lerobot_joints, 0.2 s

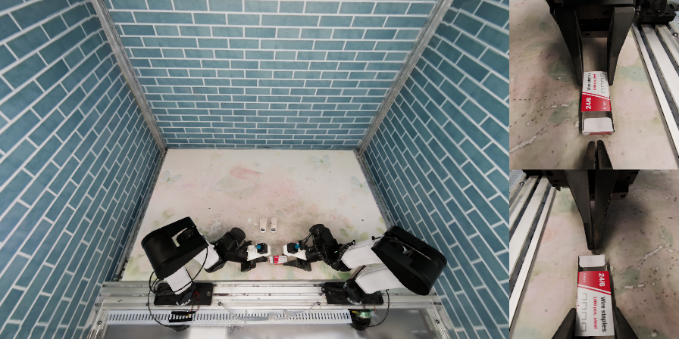R joints 37 82 6 29 -42 -35, 118 -71 14, -1 84 -54, 100 0 -2, 31. L joints -51 95 12 45 33 22, 118 13 15, 0 -85 -52, -100 0 1, 3. Camera -133 65 884, 63 -1 -77, -1 -100 1
{"right_j1.pos": 37.4, "right_j2.pos": 82.5, "right_j3.pos": 6.3, "right_j4.pos": 28.8, "right_j5.pos": -42.1, "right_j6.pos": -35.3, "right_grip.pos": 33, "left_j1.pos": -50.8, "left_j2.pos": 95.2, "left_j3.pos": 11.8, "left_j4.pos": 45.3, "left_j5.pos": 32.7, "left_j6.pos": 22.2, "left_grip.pos": 3}

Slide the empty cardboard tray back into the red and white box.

{"right_j1.pos": 37.4, "right_j2.pos": 82.5, "right_j3.pos": 6.2, "right_j4.pos": 28.8, "right_j5.pos": -42.1, "right_j6.pos": -35.3, "right_grip.pos": 32, "left_j1.pos": -52.3, "left_j2.pos": 96.4, "left_j3.pos": 13.8, "left_j4.pos": 45.2, "left_j5.pos": 31.6, "left_j6.pos": 21.1, "left_grip.pos": 3}
